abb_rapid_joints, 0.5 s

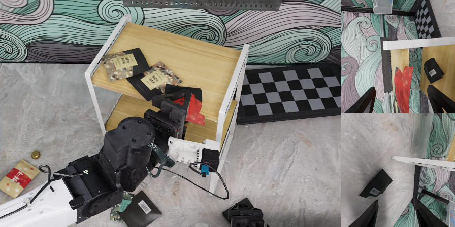R joints 70 60 31 -39 46 -29, 180 -154 113, 76 1 -64, 64 0 76, 59. L joints -55 79 66 1 -20 85, 306 -25 338, 82 -53 -20, -18 8 -98, 84. Camera -126 0 924, 59 0 -81, 0 -100 0
T_ROB_R: MoveAbsJ [70.1,60.2,31.5,-39.5,46.0,-28.7], vmax, fine, tool0;
T_ROB_R: g_MoveTo 59.3;
T_ROB_L: MoveAbsJ [-54.6,78.9,65.7,1.0,-20.0,84.7], vmax, fine, tool0;
T_ROB_L: g_MoveTo 83.8;

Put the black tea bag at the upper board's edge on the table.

T_ROB_R: g_MoveTo 59.8;
T_ROB_L: MoveAbsJ [-55.0,77.2,63.9,4.2,-21.4,87.7], vmax, fine, tool0;
T_ROB_L: g_MoveTo 82.8;
